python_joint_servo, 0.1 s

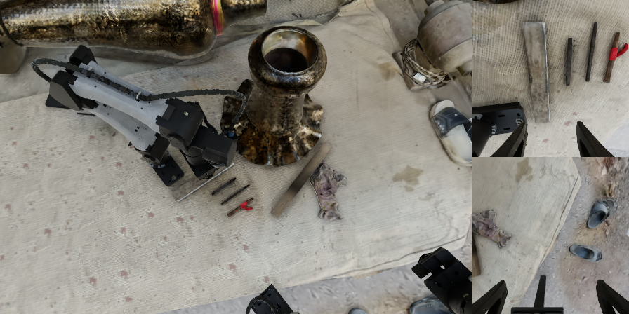R joints -14 79 98 -83 -6 -13, 282 -361 306, 44 -1 -90, 1 -100 1, 92. L joints -61 65 51 -72 1 -57, 83 153 128, 1 -7 -100, -7 -99 7, 52. Camera 2 -93 841, 23 28 -93, 78 -62 0
right.servo_j([-0.237, 1.376, 1.706, -1.455, -0.100, -0.227])
right.gripper.move(0.092)
left.servo_j([-1.064, 1.132, 0.896, -1.261, 0.025, -0.991])
left.gripper.move(0.052)

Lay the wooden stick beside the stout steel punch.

right.gripper.move(0.093)
left.servo_j([-1.075, 1.148, 0.983, -1.416, 0.000, -1.021])
left.gripper.move(0.053)
